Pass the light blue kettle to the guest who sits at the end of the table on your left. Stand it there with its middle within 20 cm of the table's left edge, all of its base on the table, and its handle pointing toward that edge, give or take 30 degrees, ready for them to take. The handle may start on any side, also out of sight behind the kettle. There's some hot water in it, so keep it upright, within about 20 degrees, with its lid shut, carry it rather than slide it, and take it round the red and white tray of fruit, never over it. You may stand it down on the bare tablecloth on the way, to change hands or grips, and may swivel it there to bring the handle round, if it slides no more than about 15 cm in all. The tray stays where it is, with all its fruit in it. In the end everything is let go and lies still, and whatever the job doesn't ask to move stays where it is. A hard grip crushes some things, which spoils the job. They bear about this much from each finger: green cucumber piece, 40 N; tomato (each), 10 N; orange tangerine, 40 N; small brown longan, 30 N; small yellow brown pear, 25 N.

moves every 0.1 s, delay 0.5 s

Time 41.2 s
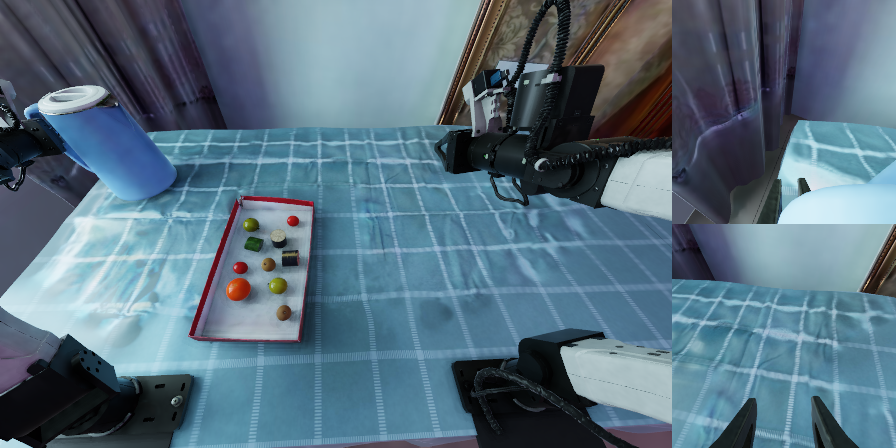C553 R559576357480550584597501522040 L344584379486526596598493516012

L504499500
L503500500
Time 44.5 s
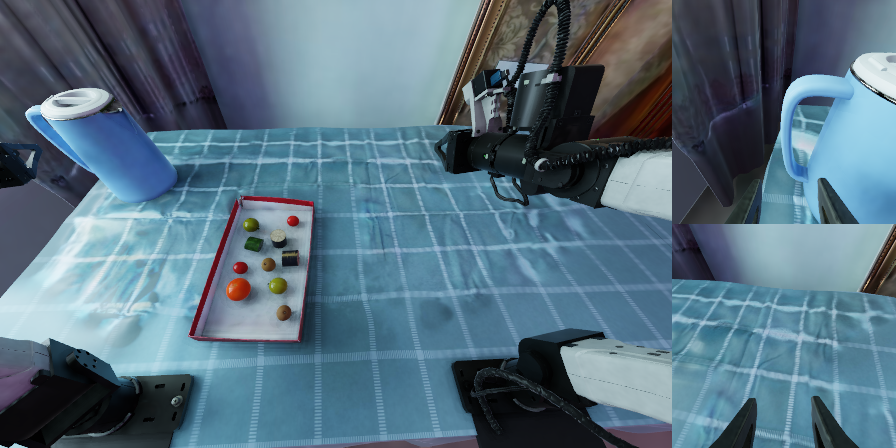C553 R559576357480550584597501522040 L349580353488523597599492515039

hold
hold
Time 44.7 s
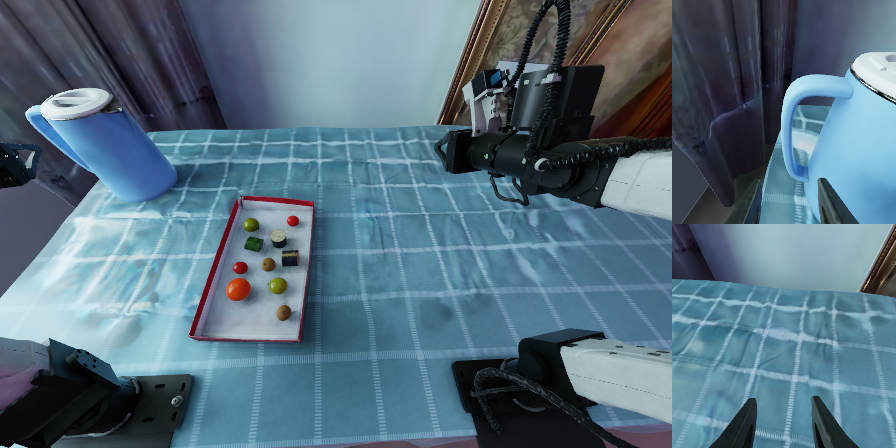C553 R559576357480550584597501522040 L349580352488523597599493514039

hold
hold
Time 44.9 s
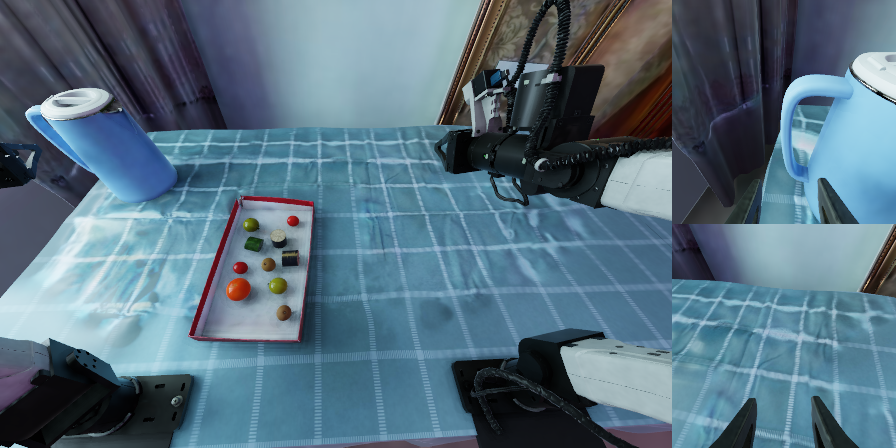C553 R559576357480550584597501522040 L349580353488523597599493514039

hold
hold
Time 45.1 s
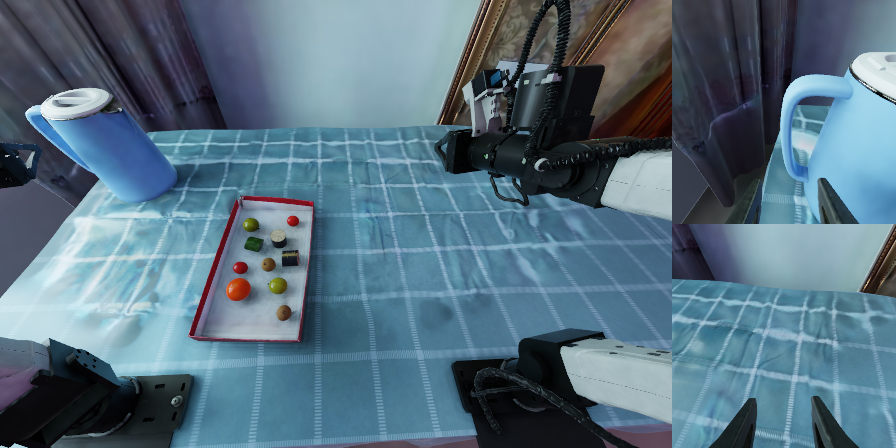C553 R559576357480550584597501522040 L349580353488523597599493514039

hold
hold
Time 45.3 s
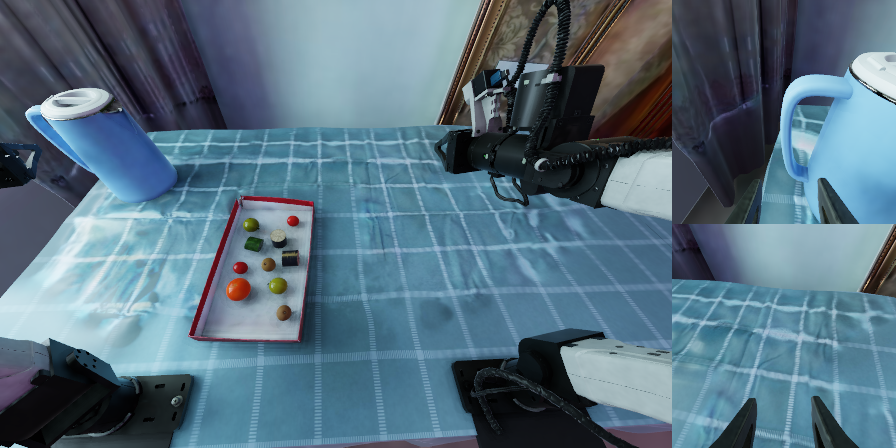C553 R559576357480550584597501522040 L349580353488523597599493514039

done
